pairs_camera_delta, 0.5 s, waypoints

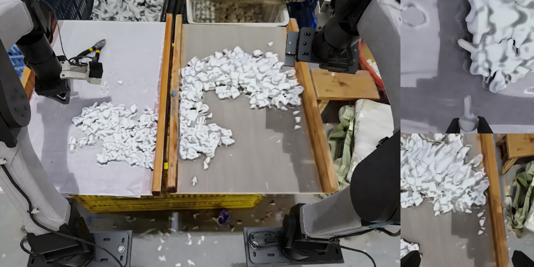R 238 -152 610, 3 11 99, 99 13 -4, 92. L -345 -93 716, -4 51 86, 26 83 -49, 18. Camera 1063, 3 -50 -87

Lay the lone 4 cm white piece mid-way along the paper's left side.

R: position x=+0 y=+0 z=+0 rotation rx=-0.1 ry=+0.0 rz=+0.0 grip=+1 | L: position x=-88 y=+87 z=-51 rotation rx=+3.5 ry=-4.3 rz=-5.9 grip=-3
